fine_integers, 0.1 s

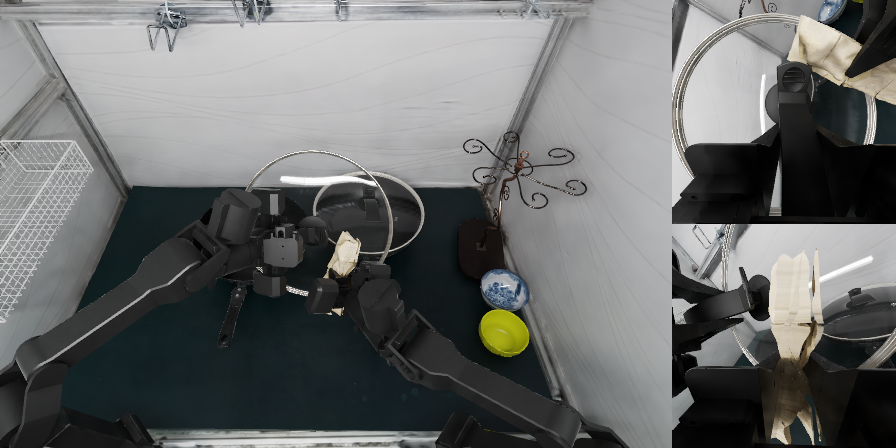R 278 -78 254, 86 44 -26, 28 -83 -48, 16. L 324 4 318, 65 -54 -53, -62 2 -78, 24. Camera -136 -66 890, 65 -2 -76, -2 -100 0
27828,-7788,25353,-21190,480,-14169,1644,32433,402,31796,-15262,20586,-13750,2375

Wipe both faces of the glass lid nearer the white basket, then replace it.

28646,-8868,26660,-21676,654,-14322,0,32434,537,31203,-15290,20803,-13410,0
